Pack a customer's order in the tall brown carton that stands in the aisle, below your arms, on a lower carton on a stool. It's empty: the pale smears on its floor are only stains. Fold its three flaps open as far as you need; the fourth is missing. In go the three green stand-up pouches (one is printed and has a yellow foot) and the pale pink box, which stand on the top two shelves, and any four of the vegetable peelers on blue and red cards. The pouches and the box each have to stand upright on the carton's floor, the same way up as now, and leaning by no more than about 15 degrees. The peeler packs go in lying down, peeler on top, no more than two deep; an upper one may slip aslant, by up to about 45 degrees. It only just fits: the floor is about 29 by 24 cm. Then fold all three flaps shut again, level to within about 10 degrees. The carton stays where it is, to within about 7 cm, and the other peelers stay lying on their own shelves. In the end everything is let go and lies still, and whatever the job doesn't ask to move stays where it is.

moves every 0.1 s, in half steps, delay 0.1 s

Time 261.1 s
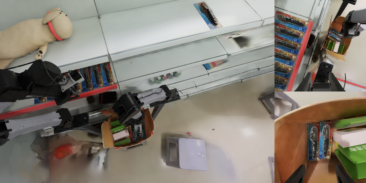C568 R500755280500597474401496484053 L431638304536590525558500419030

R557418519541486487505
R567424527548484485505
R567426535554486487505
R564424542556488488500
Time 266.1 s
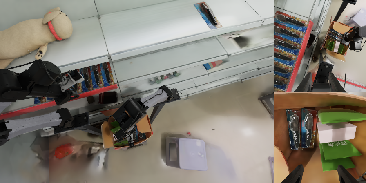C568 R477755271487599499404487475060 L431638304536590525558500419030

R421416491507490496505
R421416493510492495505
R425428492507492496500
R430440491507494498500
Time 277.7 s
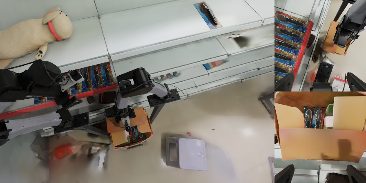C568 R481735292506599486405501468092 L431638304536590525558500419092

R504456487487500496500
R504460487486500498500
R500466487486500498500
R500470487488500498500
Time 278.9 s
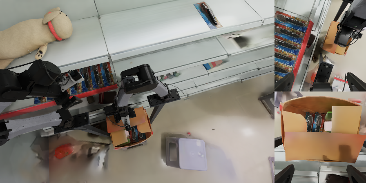C568 R482729290508598480405501468092 L431638304536590525558500419092

hold
hold
hold
hold
hold
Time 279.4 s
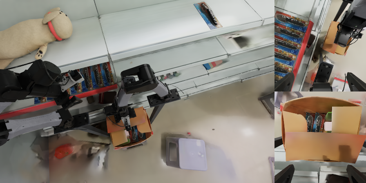C568 R482729290508598480405501468092 L431638304536590525558500419092

hold
hold
hold
hold
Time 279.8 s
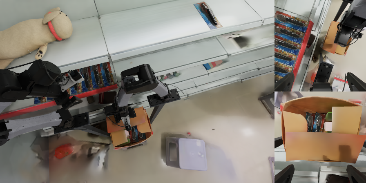C568 R482729290508598480405501468092 L431638304536590525558500419092

hold
hold
hold
hold
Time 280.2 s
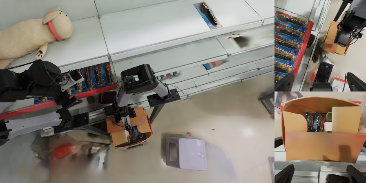C568 R482729290508598480405501468092 L431638304536590525558500419092

hold
hold
hold
hold
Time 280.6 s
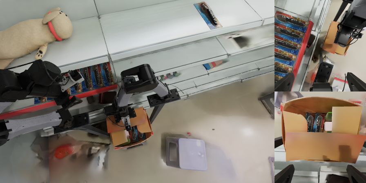C568 R482729290508598480405501468092 L431638304536590525558500419092

done
